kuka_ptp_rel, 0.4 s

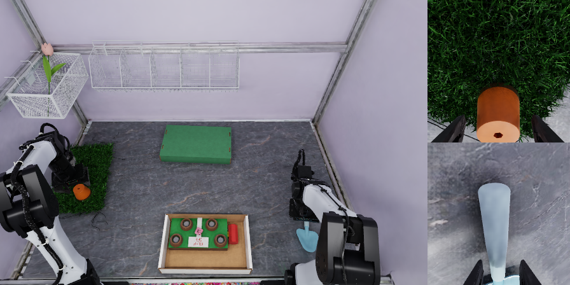R joints -8 82 43 -44 20 5, 229 -395 28, 5 -36 -93, -27 -91 33, 36. L joints 23 112 87 -64 0 0, 342 447 61, 2 1 -100, 39 -92 0, 67. Camera -128 -54 864, 65 -1 -76, -1 -100 0

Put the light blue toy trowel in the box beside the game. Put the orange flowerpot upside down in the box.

R: PTP_REL {A1 -0.12, A2 -0.03, A3 -0.05, A4 0.04, A5 0.00, A6 -0.32}
R: GRIP(35.6)
L: PTP_REL {A1 -0.04, A2 -0.16, A3 -0.11, A4 0.18, A5 0.01, A6 -0.04}
L: GRIP(67.1)
